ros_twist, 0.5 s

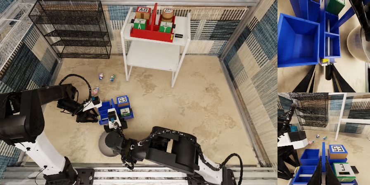R 279 129 97, 97 23 -7, 23 -97 0, 8. L 272 238 29, -14 -64 -76, -91 -21 35, 34. Camera -2 0 744, 52 1 -86, 0 -100 -1

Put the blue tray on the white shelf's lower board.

right_twist: {linear: {x: 0.001, y: 0.000, z: 0.000}, angular: {x: 0.00, y: 0.00, z: 0.00}}
right_gripper: {position: 0.000}
left_twist: {linear: {x: -0.006, y: -0.001, z: 0.006}, angular: {x: 0.10, y: -0.43, z: -0.01}}
left_gripper: {position: 0.034}
